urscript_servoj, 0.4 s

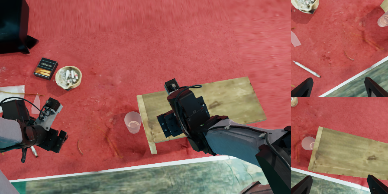R joints 28 87 28 3 13 4, 294 -131 296, 57 6 -82, 29 -95 13, 91. L joints 12 114 34 8 17 39, 303 271 197, 34 -22 -91, -50 -86 2, 88. Camera -1 0 1099, 40 -4 -91, -10 -99 0
servoj([0.4857, 1.5257, 0.4940, 0.0568, 0.2272, 0.0711]) # right
rq_move(1) # right
servoj([0.2105, 1.9902, 0.6002, 0.1458, 0.2976, 0.6842]) # left
rq_move(10) # left

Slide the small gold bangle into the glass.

halt
